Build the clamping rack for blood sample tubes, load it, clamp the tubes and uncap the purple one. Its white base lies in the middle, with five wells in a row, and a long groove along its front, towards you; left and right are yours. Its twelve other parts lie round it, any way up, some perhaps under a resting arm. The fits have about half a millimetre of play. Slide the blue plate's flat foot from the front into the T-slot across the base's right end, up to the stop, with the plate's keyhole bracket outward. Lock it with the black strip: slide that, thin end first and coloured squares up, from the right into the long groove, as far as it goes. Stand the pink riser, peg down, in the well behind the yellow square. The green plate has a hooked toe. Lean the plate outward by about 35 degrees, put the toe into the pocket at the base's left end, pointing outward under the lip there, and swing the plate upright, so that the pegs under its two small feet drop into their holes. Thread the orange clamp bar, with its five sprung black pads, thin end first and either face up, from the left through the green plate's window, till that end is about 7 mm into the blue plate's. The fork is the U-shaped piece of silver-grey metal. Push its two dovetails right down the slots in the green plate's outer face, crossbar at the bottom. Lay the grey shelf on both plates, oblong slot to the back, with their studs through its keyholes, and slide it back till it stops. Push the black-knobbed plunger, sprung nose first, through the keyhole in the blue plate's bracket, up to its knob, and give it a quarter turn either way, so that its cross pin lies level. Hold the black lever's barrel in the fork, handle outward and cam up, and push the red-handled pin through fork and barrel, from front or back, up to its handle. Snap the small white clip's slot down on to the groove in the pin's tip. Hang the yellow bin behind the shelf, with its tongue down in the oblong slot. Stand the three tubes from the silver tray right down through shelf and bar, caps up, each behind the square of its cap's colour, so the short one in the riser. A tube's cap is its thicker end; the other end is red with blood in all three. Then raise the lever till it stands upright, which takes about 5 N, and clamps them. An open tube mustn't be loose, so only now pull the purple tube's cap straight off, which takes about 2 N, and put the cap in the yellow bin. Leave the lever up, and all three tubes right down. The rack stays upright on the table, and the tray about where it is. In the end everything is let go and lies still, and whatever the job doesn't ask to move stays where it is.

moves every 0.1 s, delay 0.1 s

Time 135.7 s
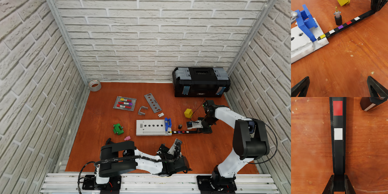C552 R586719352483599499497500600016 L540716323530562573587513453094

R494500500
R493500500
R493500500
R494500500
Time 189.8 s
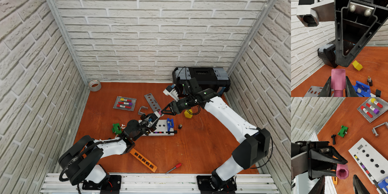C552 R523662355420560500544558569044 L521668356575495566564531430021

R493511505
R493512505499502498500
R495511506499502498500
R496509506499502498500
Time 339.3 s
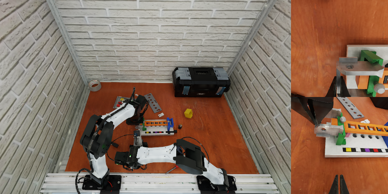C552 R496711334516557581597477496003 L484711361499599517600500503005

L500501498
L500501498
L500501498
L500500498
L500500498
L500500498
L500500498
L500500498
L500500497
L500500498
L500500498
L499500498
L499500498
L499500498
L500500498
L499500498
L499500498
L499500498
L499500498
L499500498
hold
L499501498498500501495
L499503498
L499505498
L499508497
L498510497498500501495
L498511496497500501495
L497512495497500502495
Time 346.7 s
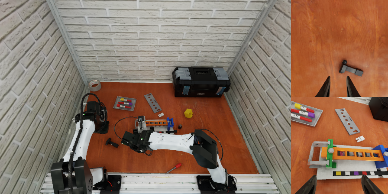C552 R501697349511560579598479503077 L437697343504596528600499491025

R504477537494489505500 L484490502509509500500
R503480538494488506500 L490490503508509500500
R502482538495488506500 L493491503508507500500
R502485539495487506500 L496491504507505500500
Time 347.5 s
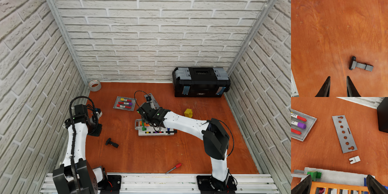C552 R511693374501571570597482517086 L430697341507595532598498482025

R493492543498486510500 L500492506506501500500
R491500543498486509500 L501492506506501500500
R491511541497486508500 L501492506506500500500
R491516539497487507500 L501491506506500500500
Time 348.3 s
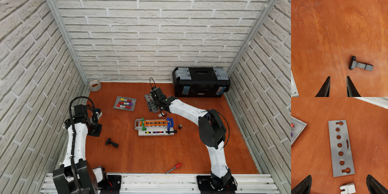C552 R518703397487578561594491532086 L430697341507595532598498482025

R488505523503491508500 L500491507506500500500
R488503521503492508500 L500491507505500500500
R488503521503493507500 L500492506505500500500
R488504519503494507500 L500494506504500500500
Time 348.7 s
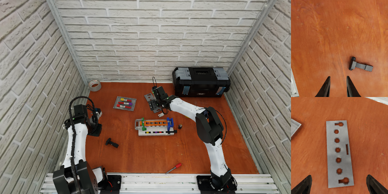C552 R519708402482579558593494536086 L430696341507594533598499482025

R490502517503495506500 L500495505504500500500
R491498516503495506500 L500495505503500500500
R491497516503496506500 L500495504
R491497516504496506500 L500496504
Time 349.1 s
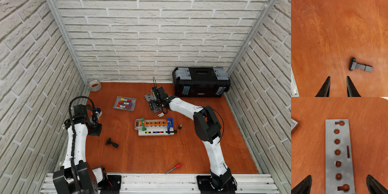C552 R519712405480580557592495538086 L430696342507594534598499482025

R491498515504496506500 L500496504
R491499515503496506500 L500496504
R491498513503496505500 L500496504
R491495512504496505500 L500496504
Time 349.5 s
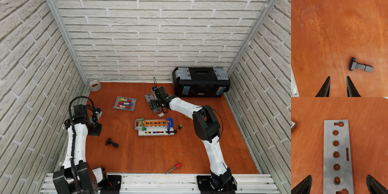C552 R519713406479580556592496539086 L430696342507594534598499482025

R491493510504497505500 L500496504
R491492510504497505500 L499496504
R491492509504497505500 L499496503
R491492509504497505500 L499497502
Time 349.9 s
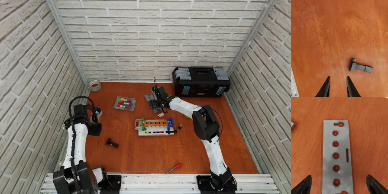C552 R519714407479580556592496540086 L430696342508593535598499481025

R491492509503497505500 L499497502
R491493509503497505500 L499497502
R491493509503497505500 L499497502
R492493509503497505500 L499497502
R492493509503497505500 L499497501
R492493509503498505500 L499497501
R492493509503498505500 L499497501
R492493509503498505500 L499497501
R492493509503498505500 L499497501
R492493509503498505500 L499498501
R492493509503498505500 L500498501
R493494508503498504500
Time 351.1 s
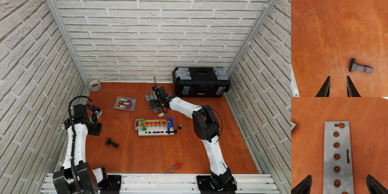C552 R518713408477579557591497540086 L430695343508593536598499481025

R495496506503498503500
R497498503
R497499501
hold
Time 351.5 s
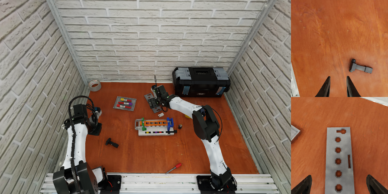C552 R517712409474577558591499541086 L430695343507593536598499481025

hold
hold
hold
R499505501
R499510502
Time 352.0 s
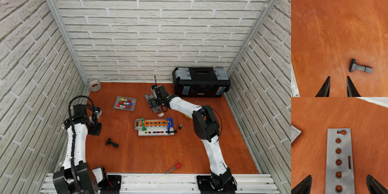C552 R517711410474577559591499542086 L430695343507593536598499481025

R497517506
R497522508
R497517508
R497511508
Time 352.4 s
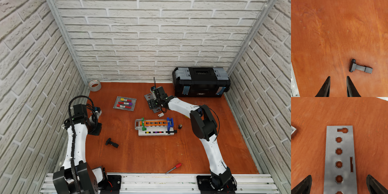C552 R516718410474578557591499542086 L430695343507593536598499482025

R497504509
R496502510
R497504509
R498505507
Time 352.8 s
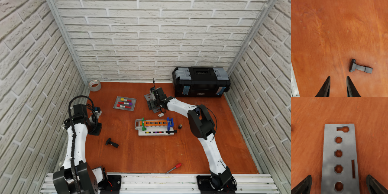C552 R515721412474577558591499542086 L430695343507593536598499482025

R498506506
R498505506
R498504506
R498502505
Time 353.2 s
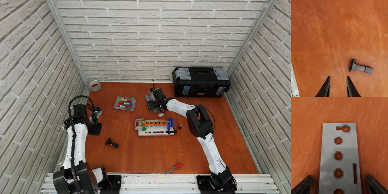C552 R515723413474577558591499542086 L430695343507593536598499482025

R499501504
R500501502
hold
hold
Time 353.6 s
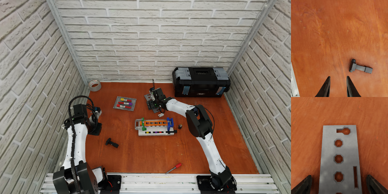C552 R514723414474577558591499542086 L430695343507593536598499482025

hold
hold
hold
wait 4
R500501500499501499460
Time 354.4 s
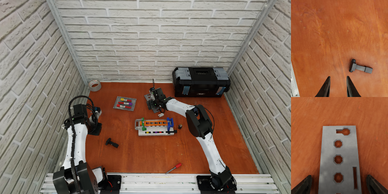C552 R514723415473577558591499542086 L430695343507593536598499482025

R501501500499501499460
R501501499499501499460
R501501497499500499460
R501501497499500499460
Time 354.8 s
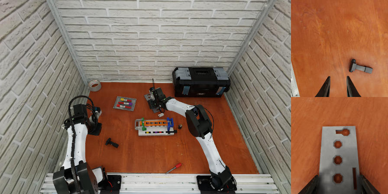C552 R514723415474577559591499542064 L430695343507593536598499482025

R501501497499500499460
R501499497 L506502499502500499500
R501496497 L512503499503500498500
R501489497 L525507497507501497500
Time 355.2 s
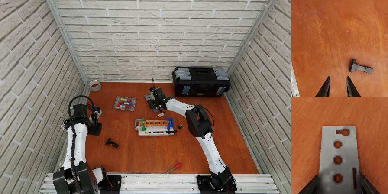C552 R514723415474577559591499542064 L430694343507593537598499482025

R501483497 L537512496509501495500
R501483497 L531513497507501495500
R501479497 L531510501508499494500
R500474497 L533511503510498494500
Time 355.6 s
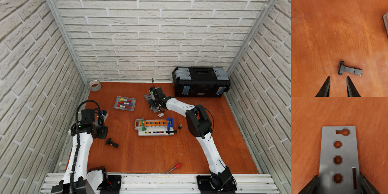C552 R514723415474578557591499542064 L440696341511589543598498479025

R500468497 L542514501511499493500
R500469498 L528510502509498495500
R500465495501497501490 L525508505510496495500
R500461492502495501490 L528509506511495495500
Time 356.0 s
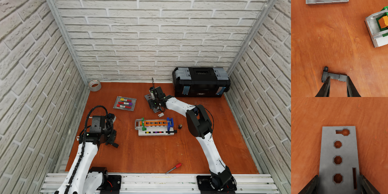C552 R515722414475579556591498542064 L453699339518584550597494475025

R500456489502493500490 L539513502512497495500
R499458492503494501490 L526508504510496496500
R499459488502492501490 L523506508511493495500
R499462483501489500490 L525506509512493494500
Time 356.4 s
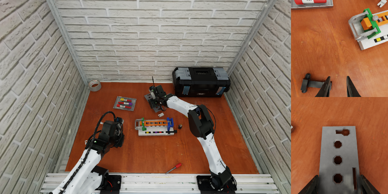C552 R515718412474580554588497547064 L464702338523579556596492471025

R500464477500487500490 L537509505514495494500
R501467481501489500490 L525506506512495495500
R500466480501488501490 L524503509513492494500
R500466478501486501490 L526504510514492494500
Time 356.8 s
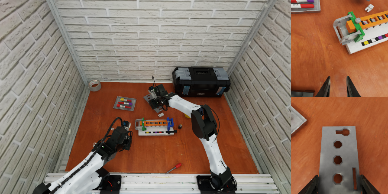C552 R515714407470582549583497556064 L475704336528573562595490469025

R501467473500484500490 L537508506515495493500
R501469478501487501490 L525506507512494494500
R500469478501486501490 L524502509513492493500
R500470475501485501490 L529497509516493491500
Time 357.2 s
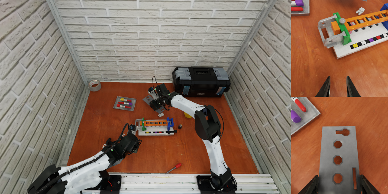C552 R515710402466583544575496566064 L486708336530567568594490468025

R501471471500483501490 L538503505516495491500
R500473476500486502490 L525502505513495493500
R499472476501486502490 L525497507514493491500
R500473474501484503490 L530494507516494489500
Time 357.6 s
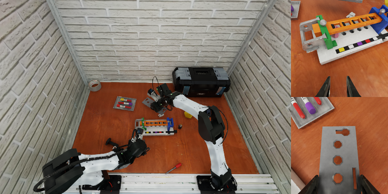C552 R515707396461584537566497575064 L496711335533559574594490466025

R501474468500482502490 L538501503516496490500
R501471462500479503490 L541500503517496489500
R501470458501476504490 L544492506518495486500
R500473465501481504490 L534485508516495486500
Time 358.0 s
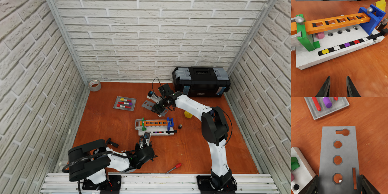C552 R516705389456585530553498585064 L508717334535551579593492464025

R500474463501479505490 L524482508513495487500
R500476461501477506490 L515484506511495489500
R501479452500474507490 L509490504508496493500
R501478451500473508490 L503495502506497497500
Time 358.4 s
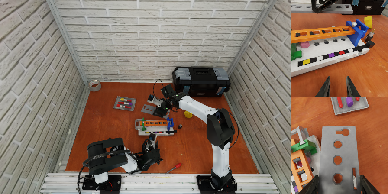C552 R517702380450584520536499593064 L517715335538539584592486465025

R499478461501479507490 L498496502505497499500
R499481465501481508490 L497497502504497500500
R499485468501483508490 L496500501503498501500
R500488468500484507490 L496501501503498501500
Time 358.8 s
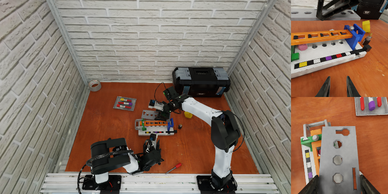C552 R517700370444582510517500599064 L518713336538535585592484465025

R499487473501487507490 L496501501503499501500
R499486477501490507490 L496502501503499501500
R499486479501491507490 L495502500502499502500
R498486481501492507490 L495503500502498502500
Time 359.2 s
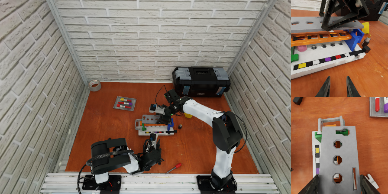C552 R518702365441581503506501600064 L519713336539534586592483465025

R498487483501492507490 L495504500502498503500
R498486485501494506490 L494504500502499503500
R499487486501495506490 L495504500502499503500
R499489487501496505490 L495504500502499503500
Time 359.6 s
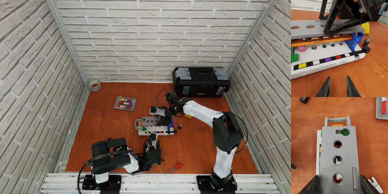C552 R517703363440580500501500600064 L519713336539534586592483465025

R499489488500497505490 L495504500502499503500
R499488489500497505490 L495504500502499503500
R500488489500498504490 L495504500502499503500
R500488489499498504490 L495503500502499502500
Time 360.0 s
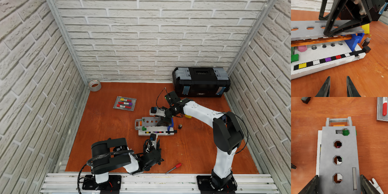C552 R517703362439579500499499600064 L519713336538534586592483465025

R500488489499498504490 L495502499
R500487489499498503490 L496502499
R500487489499498503490 L496502499
R500487489499499503490 L496503499
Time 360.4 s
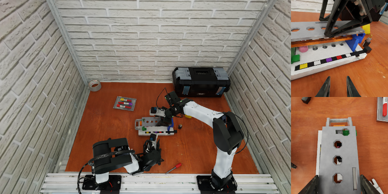C552 R517703362438579500499499600064 L518713336538533587593484466025

R500487489499499503490 L496503499
R500487489499499503490 L496503499
R501487489499499503490 L496503499
R501487489499499503490 L496503499
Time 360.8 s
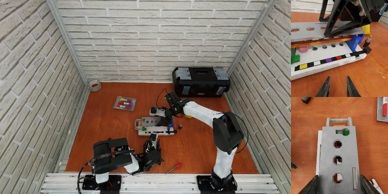C552 R517703362438579500499499600064 L518713336538533587593484466025

R500488491499499503490 L496503499
R500490492499499503490 L496503499
R500492492498499503490 L496503499
R500492492498499503490 L496503499
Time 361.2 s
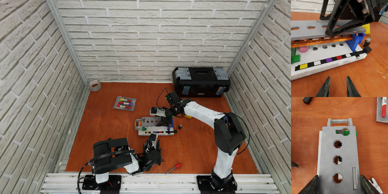C552 R517702362438578501499498600064 L518713336538533587593485466025

R499491492498499503490 L498502499
R499491492499499503490
R499492492499499503490
R499492492499499503490
R499491493499499503490
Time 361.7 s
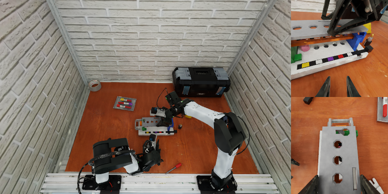C552 R518702361438578500499499600064 L517713336537533587593485466025

R499490493499499503490
R499489494499499503490
R498490493499499503490
R498490493499499503490
R499490494499499503490
R499489494499499503490
R499490493499499503490
R498490493499499503490
R499490493499499503490
R499489493499499503490
R499489494499499503490
R499490493499499503490
R499489494499499503490
R498489493499499503490
R498490493499499503490
R499490493499499503490
R499489494499499503490
R499489494499499503490
R498490493499499503490
R499493495
R499496497500500501490
R500499499
R500502501500500500490
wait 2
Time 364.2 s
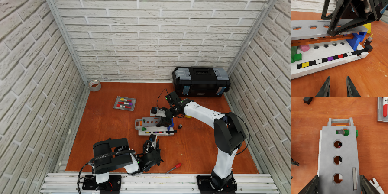C552 R517702361438578500499499600064 L517713336537533587593485466025

R500498498
R500495496499499501490
R499492494499499502490
R499489493499499503490
R499490493499499503490
R499490493499499503490
R499490493499499503490
R499490493499499503490
R499490493499499503490
R499491493
R499494495
R500498497
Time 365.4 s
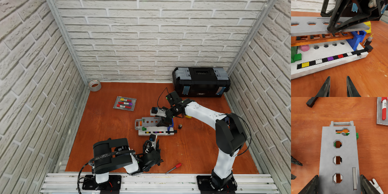C552 R517700360436577500498498600064 L517713336537533587593485466025

R501501498
R501501498
R500501498
R500501498
R500501498
R501501498
R501501498
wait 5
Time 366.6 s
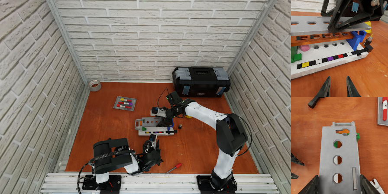C552 R517700360436577499498499600064 L517713336537533587593485466025

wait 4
R499503501
R499505501
R498507501
R497509502
R497507503
R498506503
